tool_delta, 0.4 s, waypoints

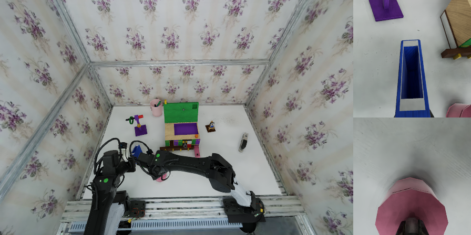R -93 816 286, -9 98 19, 83 -3 55, 16. L -233 751 330, 22 67 71, 97 -24 -7, 24. Camera 884, 0 77 64, 100 0 0

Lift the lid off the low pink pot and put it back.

R508496492503504501484 L500500500500500500476
